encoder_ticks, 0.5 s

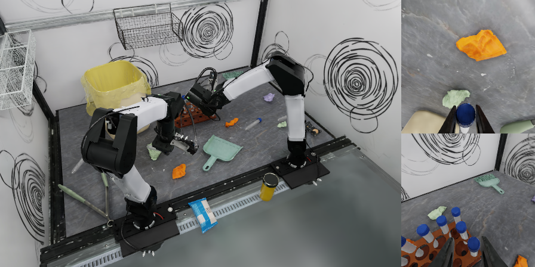R joints 48 107 67 -17 67 60, 382 -116 147, 82 -47 -32, -52 -85 -7, 30. L joints -42 77 53 -58 -7 93, 191 156 98, 18 -1 -98, -69 71 -13, 20. Camera -439 297 792, 66 -29 -69, -40 -92 0
2590,3263,2807,1851,2816,2725,30,1569,2930,2654,1385,1973,3104,20

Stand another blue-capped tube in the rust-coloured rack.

2545,3162,2857,1548,2646,2910,31,1643,3010,2800,1369,2169,3099,5
